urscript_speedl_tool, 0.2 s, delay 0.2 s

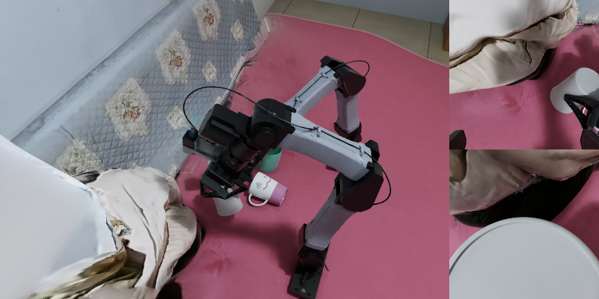R 5 898 681, -60 69 -40, -3 48 88, 76. L -24 690 556, -43 89 17, 38 0 93, 92. Camera 1047, 0 73 69, 100 0 0

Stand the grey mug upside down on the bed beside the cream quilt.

speedl(in_tool([-0.032, -0.104, 0.038, 0.02, 0.10, -0.50]), a=5) # right
rq_move(157) # right
speedl(in_tool([0.000, 0.000, 0.000, 0.00, 0.00, 0.00]), a=5) # left
rq_move(0) # left
